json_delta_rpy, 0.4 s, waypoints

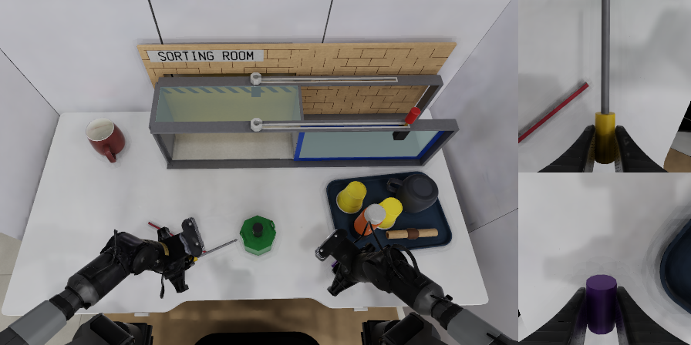R 151 -200 47, 16 15 -98, 70 -71 1, 19. L 165 163 79, 13 -28 -95, -91 -41 -1, 13. Camera 2 2 868, 45 -1 -89, 0 -100 1

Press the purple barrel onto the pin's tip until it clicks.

{"right": {"position": {"x": 32.2, "y": 68.3, "z": 7.2}, "rotation": {"roll": 23.0, "pitch": 4.8, "yaw": -29.6}, "grip": 0.05}, "left": {"position": {"x": 0.0, "y": -0.1, "z": -0.1}, "grip": 0.00}}
